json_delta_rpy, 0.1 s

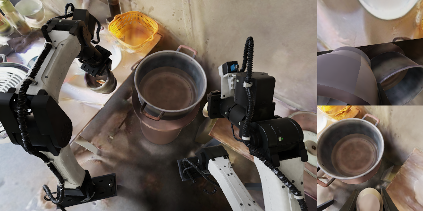R 178 -241 260, 70 -6 -71, -9 -100 0, 33. L 404 94 165, 17 -24 -96, 68 -68 29, 21. Camera -28 4 727, 40 -13 -91, -20 -98 5

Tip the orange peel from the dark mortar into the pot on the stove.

{"right": {"grip": 0.00}, "left": {"position": {"x": -0.6, "y": -1.4, "z": -2.0}, "rotation": {"roll": 0.0, "pitch": 0.5, "yaw": 0.1}, "grip": 0.00}}
